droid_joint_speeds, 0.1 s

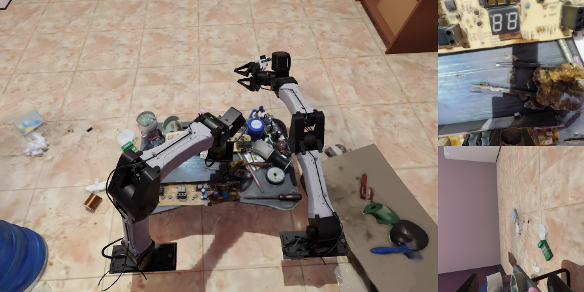R joints 5 162 146 -11 -56 62, 665 -101 113, 45 86 -25, -5 -26 -96, 60. L joints -44 109 89 -63 -6 -35, 286 14 108, 18 -2 -98, -18 -98 -1, 18. Camera -121 26 888, 50 -2 -86, -8 -100 -2

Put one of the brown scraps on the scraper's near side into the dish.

[0.00, 0.00, 0.00, 0.00, 0.00, 0.00, 0.36, 0.60, 0.34, 0.47, -0.08, -0.31, 0.18, 0.86]
